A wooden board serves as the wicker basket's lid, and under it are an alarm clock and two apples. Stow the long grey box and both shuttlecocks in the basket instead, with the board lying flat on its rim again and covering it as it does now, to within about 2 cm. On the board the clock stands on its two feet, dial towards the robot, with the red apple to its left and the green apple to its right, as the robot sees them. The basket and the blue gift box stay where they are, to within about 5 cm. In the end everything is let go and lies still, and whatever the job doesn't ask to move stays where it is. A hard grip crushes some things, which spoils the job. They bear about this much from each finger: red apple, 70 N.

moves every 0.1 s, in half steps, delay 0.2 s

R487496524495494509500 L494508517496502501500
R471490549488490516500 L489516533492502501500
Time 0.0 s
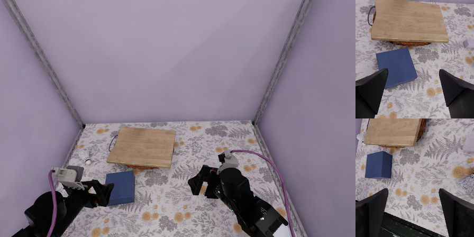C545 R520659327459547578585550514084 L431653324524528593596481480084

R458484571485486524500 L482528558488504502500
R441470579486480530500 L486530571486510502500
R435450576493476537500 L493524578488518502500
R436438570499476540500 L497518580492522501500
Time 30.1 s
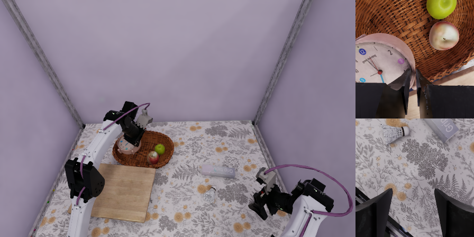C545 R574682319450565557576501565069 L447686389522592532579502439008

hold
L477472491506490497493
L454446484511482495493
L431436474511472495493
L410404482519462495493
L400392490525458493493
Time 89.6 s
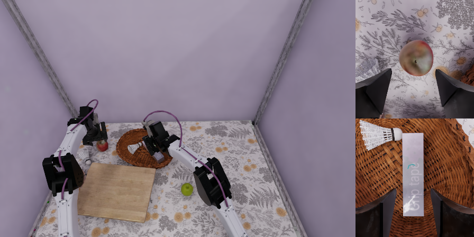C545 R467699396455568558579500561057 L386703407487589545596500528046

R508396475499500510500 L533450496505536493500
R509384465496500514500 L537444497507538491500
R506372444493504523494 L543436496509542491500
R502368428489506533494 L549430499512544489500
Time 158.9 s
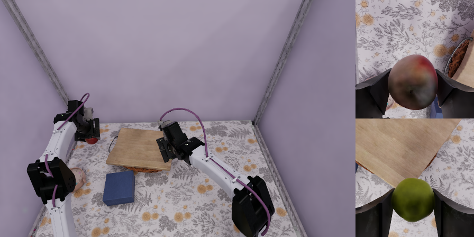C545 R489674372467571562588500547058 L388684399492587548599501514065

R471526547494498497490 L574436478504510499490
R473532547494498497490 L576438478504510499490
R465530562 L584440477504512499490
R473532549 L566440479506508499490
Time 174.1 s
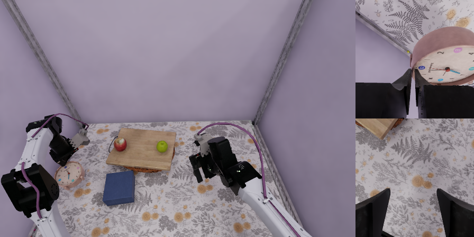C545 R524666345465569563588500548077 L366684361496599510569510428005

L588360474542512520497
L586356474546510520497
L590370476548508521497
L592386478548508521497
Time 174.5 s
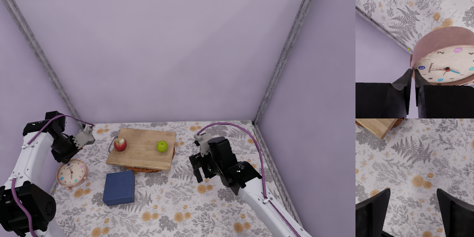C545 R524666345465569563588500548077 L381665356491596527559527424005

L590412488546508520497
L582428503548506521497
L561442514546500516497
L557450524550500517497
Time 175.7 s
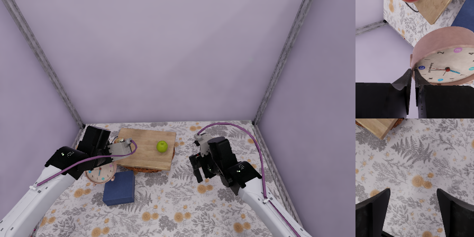C545 R524666345465569563588500548077 L420652352486574566527567431005

L560444551562500504497
L563440559564502505497
L555442558562500504497
L555446566560502504497
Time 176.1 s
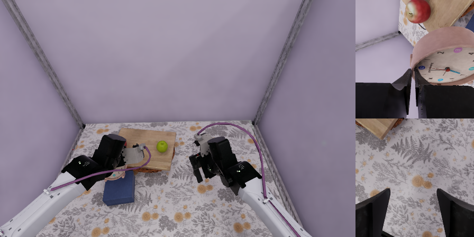C545 R524666345465569563588500548077 L432653357488560579517580442005

L560452575560504504497
L562458579558504504497
L559464585556504504497
L554460588556504502497
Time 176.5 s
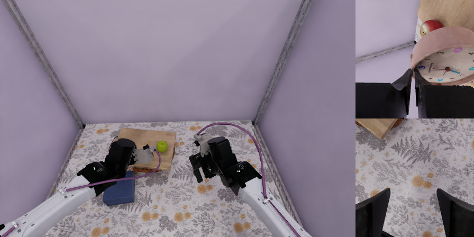C545 R524666345465569563588500548077 L440655365491546588508589455005

L550456592557504498497
L537448570549502495497
L531448571547502492497
L526450574547502492497
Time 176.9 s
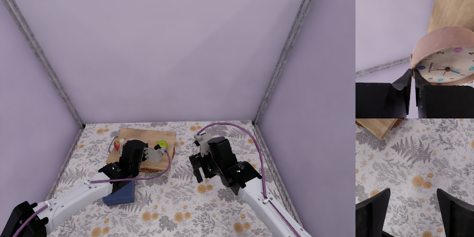C545 R524666345465569563588500548077 L448660375494536593500593464005

L522452574546502490497
L517452555538500489497
L510436530534500487497
L506416515533498482497
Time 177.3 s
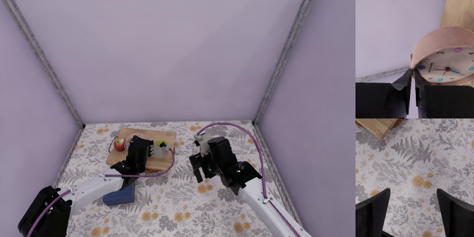C545 R524666345465569563588500548077 L452666385496528596494596472005

L505414511533498482497
L501442508528496484497
L501460508528496484497
L499478508527496483497
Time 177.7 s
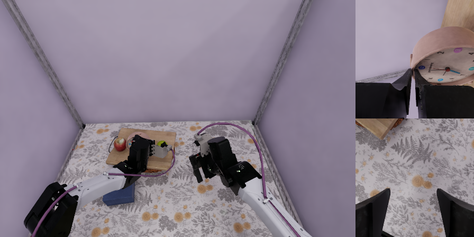C545 R524666345465569563588500548077 L453665386497525597495597475005

L497498506520496487497
L497510504516496490497
L497506504516496490497
L497494504517496490497
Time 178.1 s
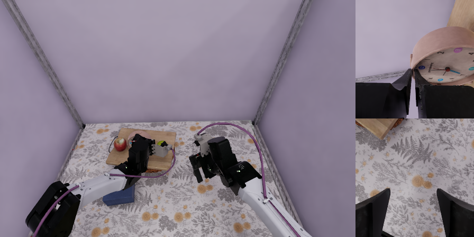C545 R524666345465569563588500548077 L453665387498521598497598479005

L496492501516496490497
L496498501513496492497
L496504499511496491497
L496510501511496493497
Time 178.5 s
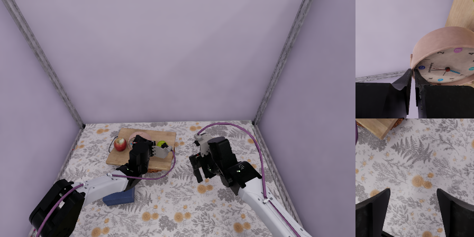C545 R524666345465569563588500548077 L453667387498518598498598482005

L496510499509496493497
L494510499507496495497
L494510497505496495497
L494510497505496497497
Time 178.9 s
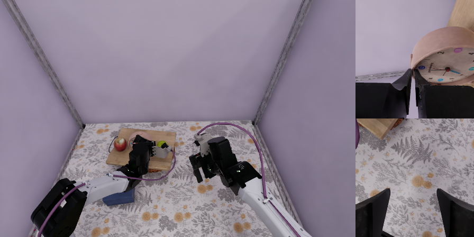C545 R524666345465569563588500548077 L453667387498515599500599485005

L494510497505496497497
L494510499505496497497
L496508499
L496508499
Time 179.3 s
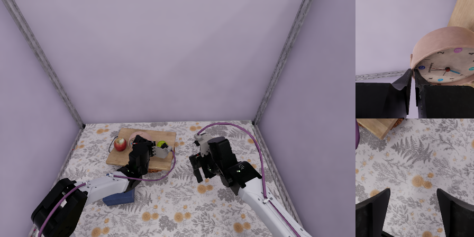C545 R524666345465569563588500548077 L453667387498514599501599486004

L496508497
L498508498
L498508498
L498508500
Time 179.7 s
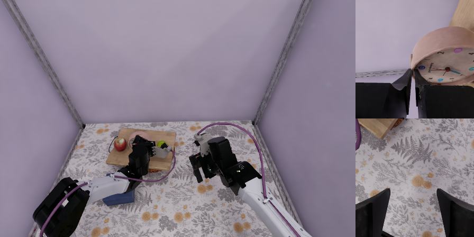C545 R524666345465569563588500548077 L453667387497512599502599488004

L498508498
L500506500
L500506498
L500506498
L498506500
L498506500
L498506500
L500508500
L500508500
L500508500498500502514
L498508500498500502511
L500508500498500502509
L504496501
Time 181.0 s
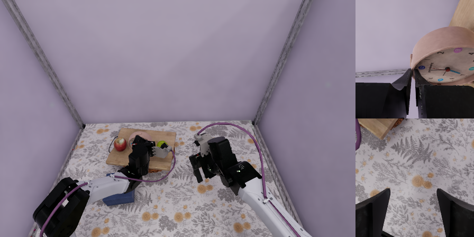C545 R524666345465569563588500548077 L453668387497513599502599487010

L506496501
L506496501
L506496501500504498515
L504496501500504498515
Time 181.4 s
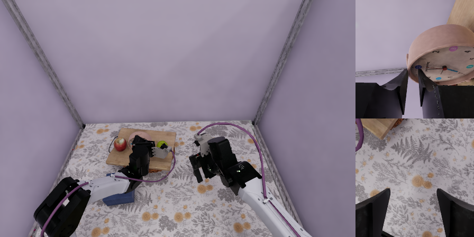C545 R524666345465569563588500548077 L452668387495513599501599487016

L504494501500502498512
L504486501505502495500
L505484478505502495500
L506482454505502497500
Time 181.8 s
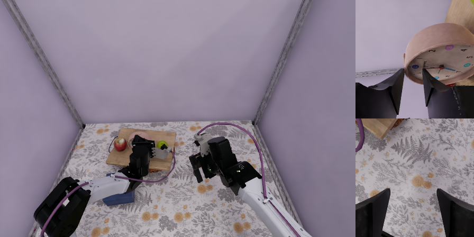C545 R524666345465569563588500548077 L452670387495515599500599485030

L503478432
L499472417
L486446409505498497500
L471426403505496495500
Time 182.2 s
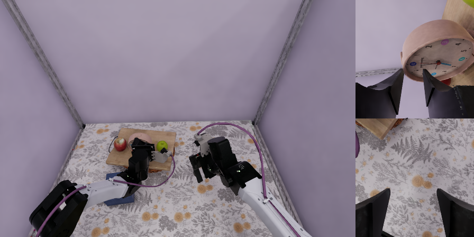C545 R524666345465569563588500548077 L452670381497516599499599484031

L456406407509494493500
L452400411509492493500
L462432440507492495500
L474466466502492500500
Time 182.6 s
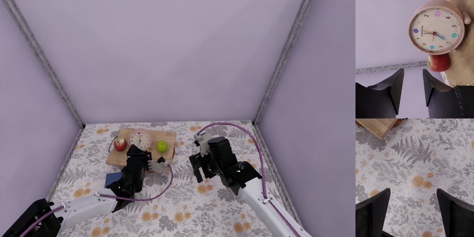C545 R524666345465569563588500548077 L450660366500514599501599486031

L486494486500492502500
L489502492497494504500
L491496495502494500500
L493492495502494498500
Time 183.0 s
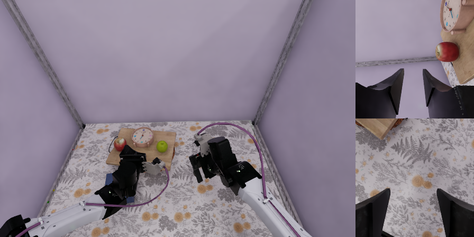C545 R524666345465569563588500548077 L448657362499514599501599486031

L492490497504494499500
L496488497
L498490498
L500490500
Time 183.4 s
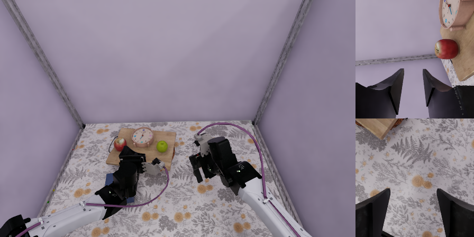C545 R524666345465569563588500548077 L447657362497515599501599485031

L502490500
L500490502
L502492502
L502492502
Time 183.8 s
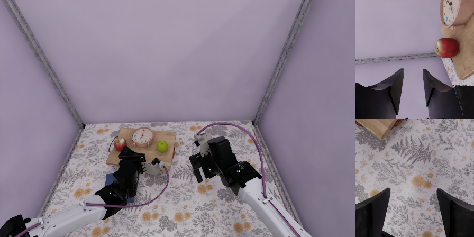C545 R524666345465569563588500548077 L446657362496514599501599486031

L502494500
L500496500
hold
hold
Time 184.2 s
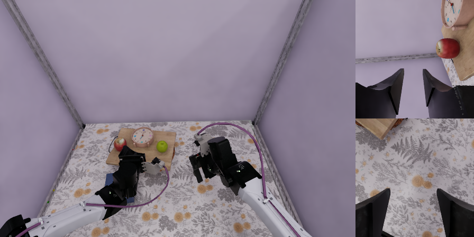C545 R524666345465569563588500548077 L446656362496513599502599487031

L506496513493500491500
L511494526486498482500
L520490543476494470500
L525494556469492461500
L524514560461490460500
L523536556453492459500
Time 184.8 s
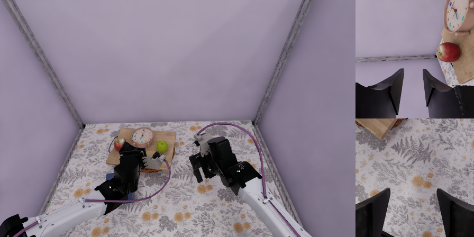C545 R524666345465569563588500548077 L449650366495517598514598484031

L523546554451492461494
L523546552449492459494
L520548547449492457495
L520552543449492457500
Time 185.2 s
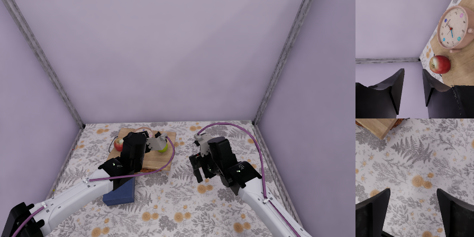C545 R524666345465569563588500548077 L453649375495530595532591473028

L517562535449492457500
L518568531449492457500
L517576525449492457500
L517578521450490455500
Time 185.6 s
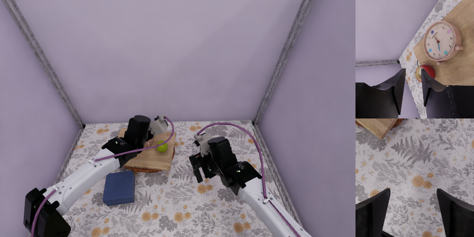C545 R524666345465569563588500548077 L456651385500547588552576460025

L516578516450490453500
L516578514450490453500
L516578514450490453500
L516578512452490453500
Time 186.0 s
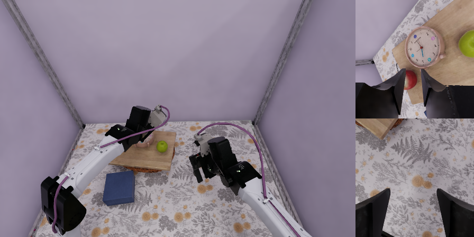C545 R524666345465569563588500548077 L458659391508563577570552450025

L514564502462492465500
L513560496464494469500
L515550494468496471500
L516542502472496470500
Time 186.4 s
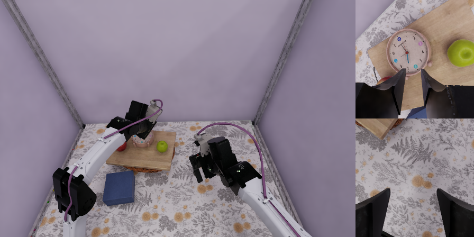C545 R524666345465569563588500548077 L459668394516572567580530448025

L508542501473496476500
L504542499475496478500
L506536497476496481500
L506534497478496481500
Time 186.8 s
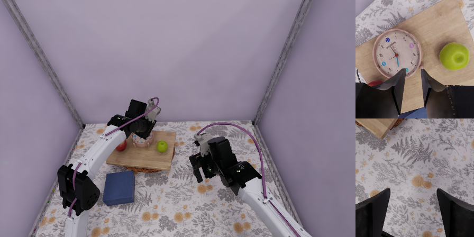C545 R524666345465569563588500548077 L461671396523575562583518448025

L506530499480496483500
L504532501480496483500
L502528498482498485500
L501524496483498490500
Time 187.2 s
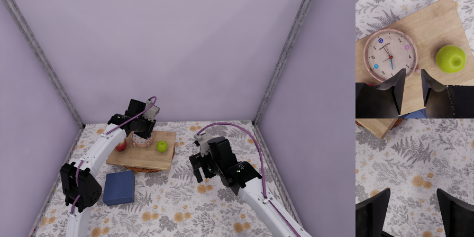C545 R524666345465569563588500548077 L462674397528577558585508449025

L499518492487500494500
L501514492489500494500
L499514492488500496500
L499516492490500497500
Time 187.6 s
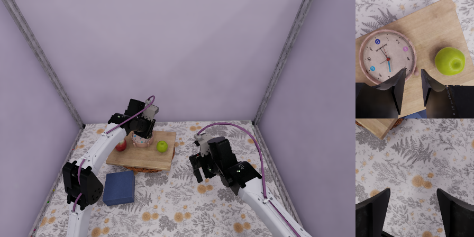C545 R524666345465569563588500548077 L462675398530577556586504449025

L497514494490500497500
L495514495492500499500
L496512497
L498506500
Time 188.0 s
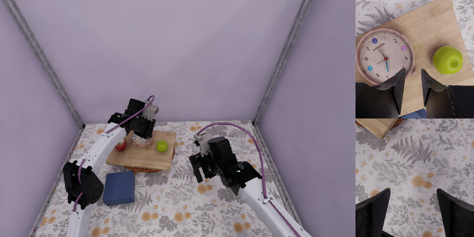C545 R524666345465569563588500548077 L462676397531579554586501449025

L502500500
L502492500
L504490503
L504490503
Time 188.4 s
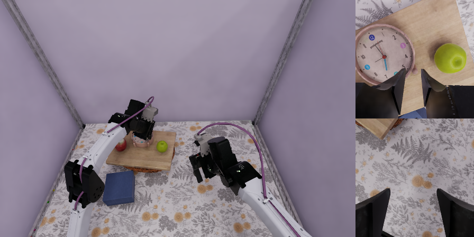C545 R524666345465569563588500548077 L461678396531580551586500449025

L502490502
L502494500
hold
hold
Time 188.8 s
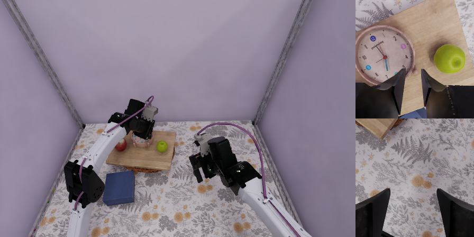C545 R524666345465569563588500548077 L462677397531580552586500449025

L505516509
L508532517
L509540521
L511550524
L509554519
L510554516
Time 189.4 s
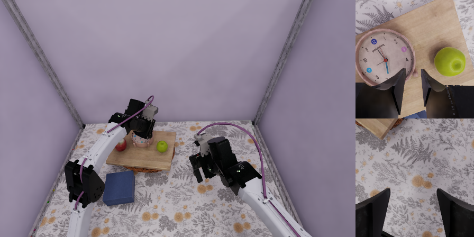C545 R524666345465569563588500548077 L462678399531578553586500449025

L508550513
L509550511
L507546509
L505544505
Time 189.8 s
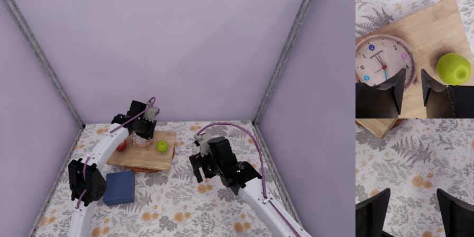C545 R524666345465569563588500548077 L463682401532578554586500449025

L504538503
L502534500
L502532500498500502489
L502532500496500501489
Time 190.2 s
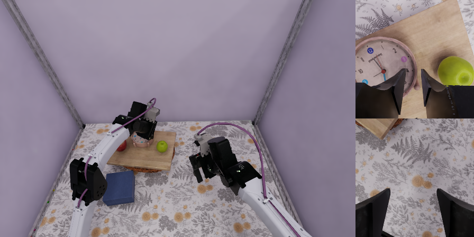C545 R524666345465569563588500548077 L463683401532578554586500449025

L500526498496500501479
L500510502500498502486
L500510500498498502492
L498510500498498502493
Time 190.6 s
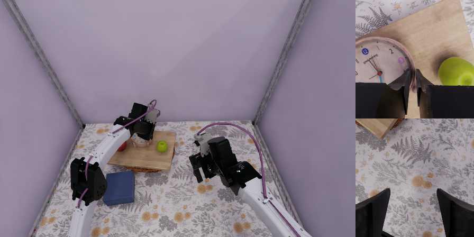C545 R524666345465569563588500548077 L464686401532579553586500449009

L496490501498498502493
L496472499
L495448489
L489426476
L483404461
L481384459
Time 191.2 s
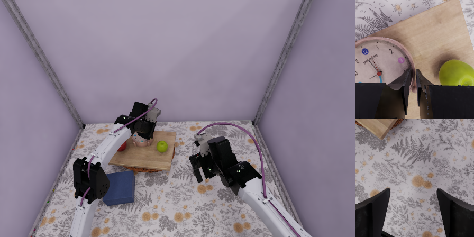C545 R524666345465569563588500548077 L464685401531580551586499449009

L486398470508500499493
L489416478508500499493
L492436485508500499493
L494436487510500499493
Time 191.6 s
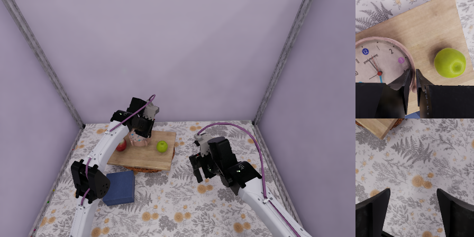C545 R524666345465569563588500548077 L462678398530582549586499450009

L497434495512500498493
L496432497515500496493
L496434499515500496493
L496448499512500498493
